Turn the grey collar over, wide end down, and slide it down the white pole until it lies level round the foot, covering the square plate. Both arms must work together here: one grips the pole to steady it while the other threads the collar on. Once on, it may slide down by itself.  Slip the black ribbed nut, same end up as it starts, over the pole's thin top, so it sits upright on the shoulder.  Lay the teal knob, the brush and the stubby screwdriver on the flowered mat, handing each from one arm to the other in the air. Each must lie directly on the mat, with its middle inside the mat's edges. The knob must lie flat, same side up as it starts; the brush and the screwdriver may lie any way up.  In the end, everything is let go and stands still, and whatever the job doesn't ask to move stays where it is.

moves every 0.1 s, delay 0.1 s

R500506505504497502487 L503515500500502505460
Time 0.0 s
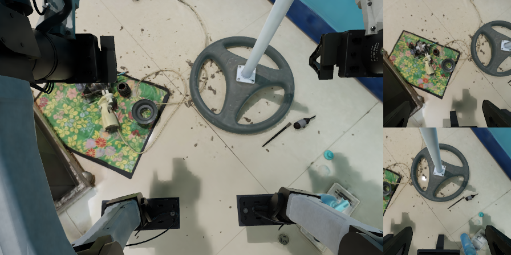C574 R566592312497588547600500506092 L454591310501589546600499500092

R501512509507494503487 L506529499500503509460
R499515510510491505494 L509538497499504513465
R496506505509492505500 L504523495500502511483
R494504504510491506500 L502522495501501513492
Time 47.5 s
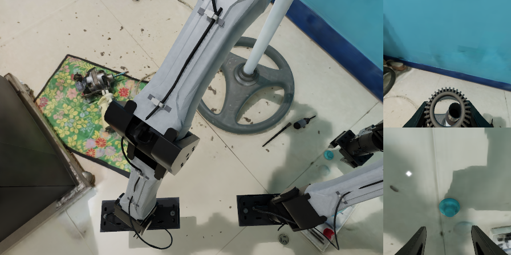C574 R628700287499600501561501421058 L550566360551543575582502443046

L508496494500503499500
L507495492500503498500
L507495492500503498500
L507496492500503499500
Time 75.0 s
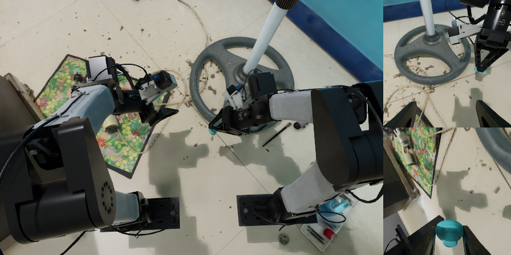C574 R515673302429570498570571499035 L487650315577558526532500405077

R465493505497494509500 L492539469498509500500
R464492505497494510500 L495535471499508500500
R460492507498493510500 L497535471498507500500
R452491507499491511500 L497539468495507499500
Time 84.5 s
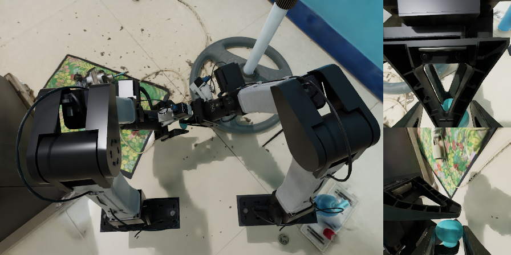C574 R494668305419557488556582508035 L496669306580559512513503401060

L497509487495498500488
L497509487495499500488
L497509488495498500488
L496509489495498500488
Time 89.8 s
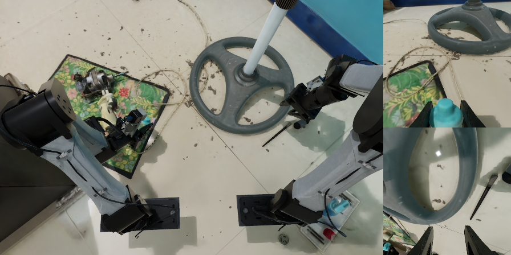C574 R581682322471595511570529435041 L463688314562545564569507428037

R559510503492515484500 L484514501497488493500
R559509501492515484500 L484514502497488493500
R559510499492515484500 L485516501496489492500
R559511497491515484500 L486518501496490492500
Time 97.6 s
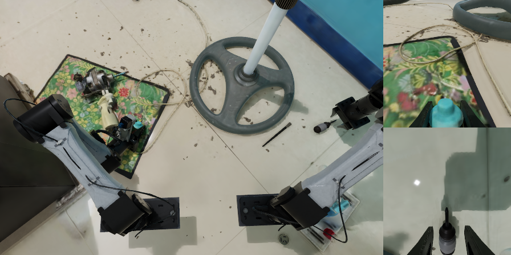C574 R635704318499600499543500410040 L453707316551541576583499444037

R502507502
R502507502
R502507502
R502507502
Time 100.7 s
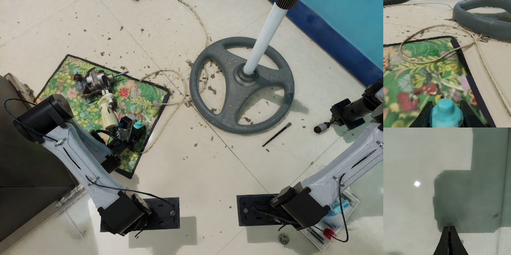C574 R636711319500600501544501410005 L453707316552541576583499444041

R496466500 L498500501500499501514
R489457504504497500500 L494497505
R482450508507495501500 L494492505
R482456507507495501500 L494492505
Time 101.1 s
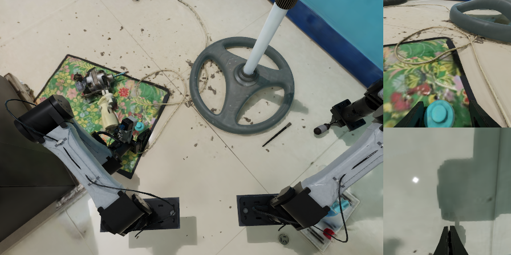C574 R633706316497600498545499411005 L454707315553539575582498443059

R473465509508493503500 L494484505
R460474507508491507500 L494476505
R452476507508490509500 L494468506
R451476510510490508500 L494462508502501501509
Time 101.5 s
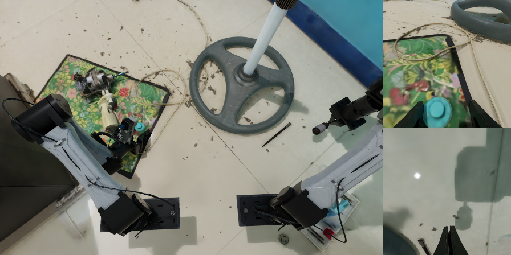C574 R625700315492600500550504414005 L455706313551544574584495445060

R452474512511490508500 L495459507502501501509
R452474511511490508500 L496458505503502502500
R465477510510492506500 L496466506504502503500
R464478508510492507500 L498468503503502502500
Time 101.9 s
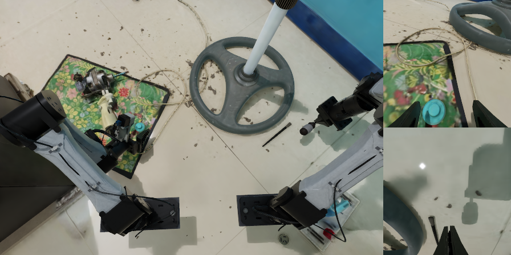C574 R610696316483598504558514420005 L455696312552547571584488446068

R460478508510492507500 L501469498500503501500
R452477507510491509500 L503465495499503500500
R461479509509492507500 L498470503504503503500
R461479508510493507500 L498471502503503503500
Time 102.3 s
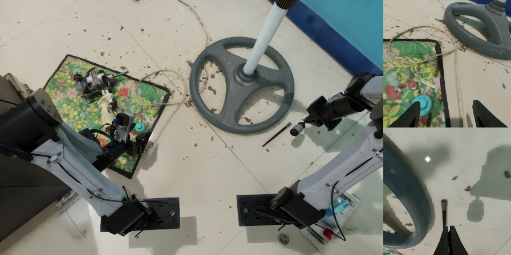C574 R600694316476597506563520425005 L458691308555550566582478448068

R459479506510492508500 L502472497499503501500
R451478505510491510500 L502467494499503501500
R461480507509493508500 L497472502503503504500
R460480506510493508500 L498474501503503503500
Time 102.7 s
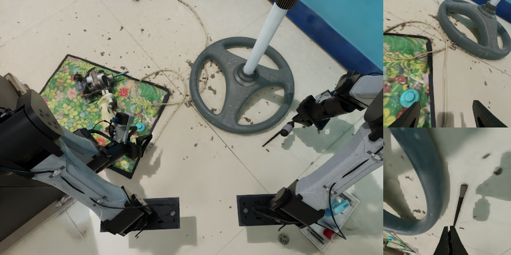C574 R589692316469595508567528431005 L461686303559554560580468450068

R458480505510492509500 L502473497500503501500
R450478504510491510500 L503469495499503501500
R460480505509493509500 L498474501503502503500
R459480504509493509500 L498476500503502503500
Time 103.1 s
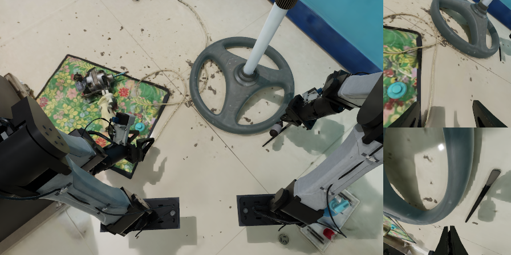C574 R577690316462592510570536438005 L463680298562558553578460452068

R457480503509493510500 L502475495499502500500
R449479502509491511500 L503471494498503500500
R459481502508494510500 L497476502503502503500
R459480502508494510500 L495478505503502503500
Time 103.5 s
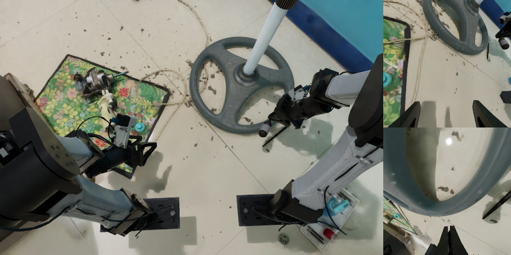C574 R566688316455589510573543447005 L467675292566560546575450457068

R456480501508494511500 L498477503500502501500
R448478501508492512500 L500475501499502501500
R459480500507495511500 L496479506503502503500
R459480500506495511500 L498483509502502502500
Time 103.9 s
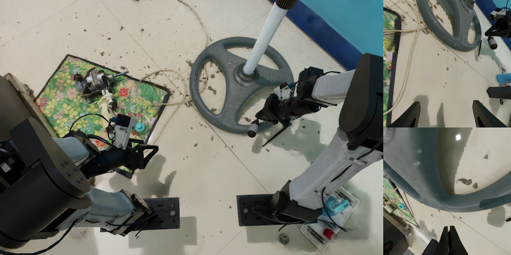C574 R554686316448585511574551456005 L469670288569561539572443461068

R456479499507495512500 L500485510499502500500
R448478498507493513500 L503485511496502499500
R459479496505495511500 L501487512
R460479496504495512500 L502490515498501499500
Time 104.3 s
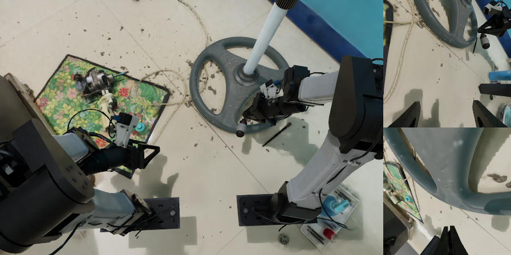C574 R541683317441580510573559466005 L471669287572562531569436466068

R457479497505495512500 L505491516495501498500
R449478496506493514500 L508493518492501496500
R459479494504495512500 L506494515494500496500
R460478493503495512500 L507495514493499496500
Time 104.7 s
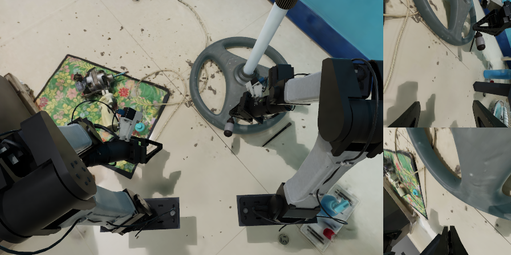C574 R531682317435576510572564473005 L473669289574563524567432471068

R457477494504494513500 L508496515493500495500
R449476493505492514500 L511496517491500494500
R461478491502494512500 L508495515494500495500
R462479490501494512500 L508494516494500495500
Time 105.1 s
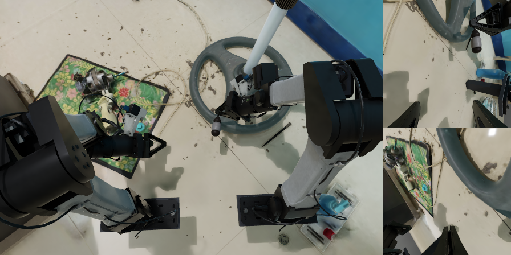C574 R519680318429570509568571483005 L476670290577561515563425481068

R459479492502493512500 L510494517493500494500
R451478491503491514500 L512495518492500493500
R462481489500493512500 L510494517495499494500
R463483489499493512500 L511493518496499494500
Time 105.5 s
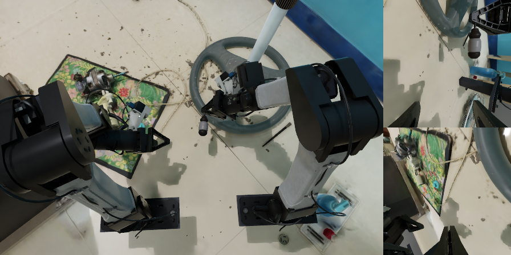C574 R507676318424564507564577492005 L479672291580559506560420491068

R460484491500493512500 L513492518496499494500
R452484490500490512500 L516492519495499493500
R464486490498492510500 L513491517498499494500
R479487494498496508500 L517491519499498494500
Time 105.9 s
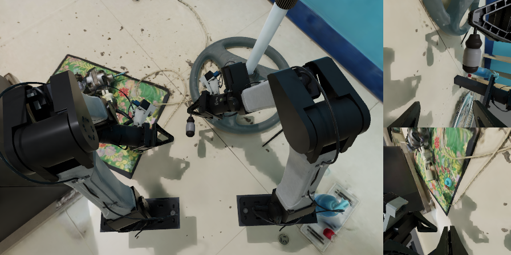C574 R496674316419558503558581500005 L482673292582557499557418499068

R490488496498498506500 L523490521500498494500
R493490496498498505500 L527490522501499495500
R493490495498498505500 L526489521502498495500
R493490495498498505500 L523488519502497495500
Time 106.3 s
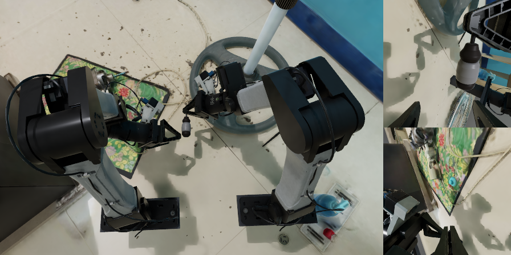C574 R494674316418557502557582500005 L488674294583556496556417502068

R493490495498498505500 L517486515502497495500
R493490495498497505500 L515486512502498495500
R493490495499497505500 L515486511504498496500
R493490495499497505500 L516486512505499496500
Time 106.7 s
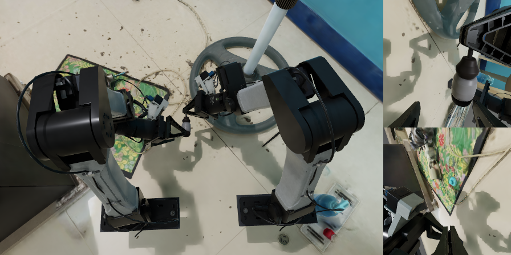C574 R494674316418557502557582499005 L492674297583555497556417505068

R493491495499497505500 L516484510504499496500
R493491495499497505500 L515483512505499495500
R493491495499497505500 L515482513506500495500
R493490495499498505500 L513482512506500495500
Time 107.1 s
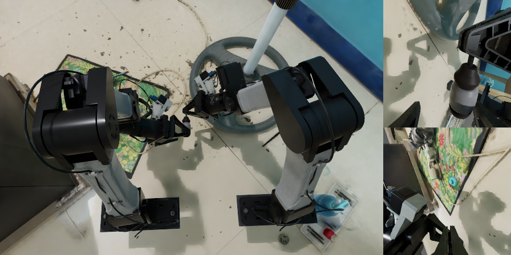C574 R493674316418557502557582499005 L494675297583556496556417507068

R493490496499498505500 L511482511507500496500
R494491496499498504500 L509482511507500496500
R495492496499498503500 L508482510507500496500
R495493496500498503500 L507482510507501496500
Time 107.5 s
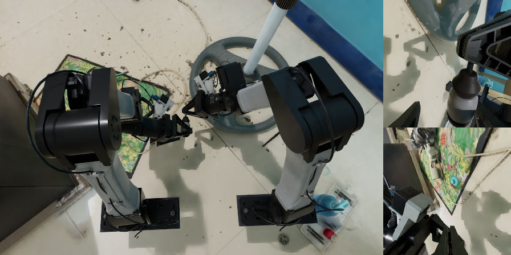C574 R493673316417556501556583499005 L496675298583556496556417508068

R495493496500498503500 L507482510508501495500
R495493496500498503500 L507482510508501495500
R495493496500498503500 L507482510508501496500
R495493496499498503500 L507482510508501496500
R495493496499498503500 L507483510508501496500
R495493496500498503500 L507483510508501496500
R495493496500498503500 L507483510508501496500
R495493496500498503500 L507483510508501496500
R496493496500498503500 L507483510508501496500
R496493496500498503500 L506485508506501496500
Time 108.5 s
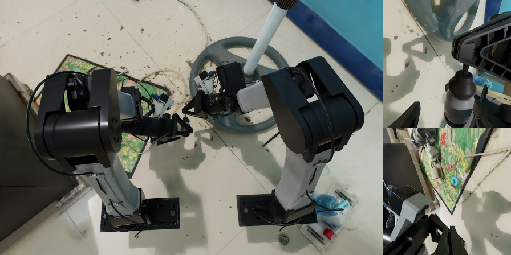C574 R493673316417555501555583499005 L496674299583555498555417506068

R495493496500498503500 L504490505504501497500
R495493496500498503500 L502495503
R496493496500498503500 L501497502
R496493496500498503500 L501497502
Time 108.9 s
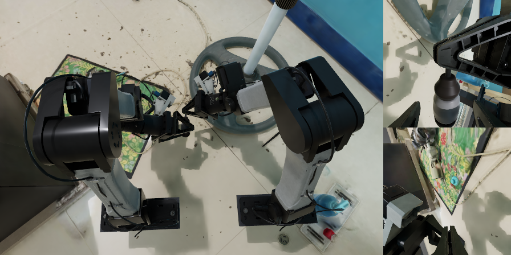C574 R493673316417555501555583499005 L497671300585553499553415504068

R495493496500498503500 L501497502
R495493496499498503500 L501497502
R495493496500498503500 L501497502
R496493496500498503500 L501497502
R496493496500498503500 L500498502
R496493496500498503500 L500499502
R496493496500498503500 L500499502
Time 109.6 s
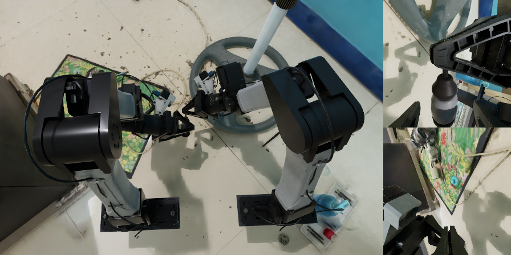C574 R493673316417555501555583499005 L497671300585553499553415503068

R495493496500498503500 L500499502
R496494497500498503500
R497494498
R498495499
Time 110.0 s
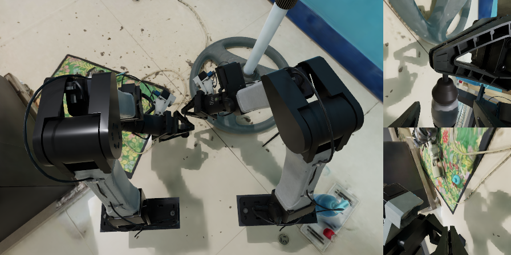C574 R492673315416554500554584499005 L497671300585553499553415503068

R498496499 L500499502
R498496499 L500499502
R499496499 L500499502501500500494
R499496499 L500500502500500500494
R499496499 L499500501500500500488
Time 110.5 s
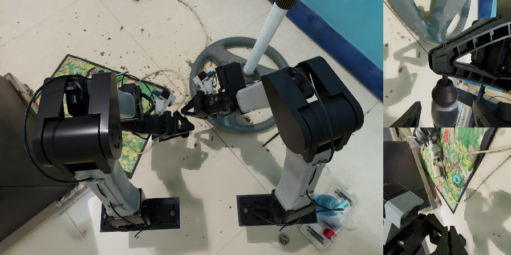C574 R492672315416554499554584499005 L497671300585553499553415502063

R499496500 L500500502500500500488
R499496499 L499500502501500500488
R499496500 L499500502501500500488
R499496500 L500500502500500500488
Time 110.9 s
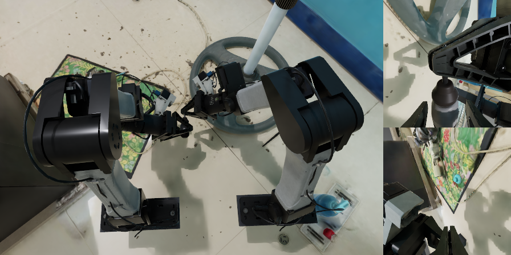C574 R492672315416554499554584499005 L497671300585553499553415502047

R499497500 L499500502500500500488
R499496500 L499500502500500500488
R499496500 L499500502500500500488
R499497500 L500499503500499499488
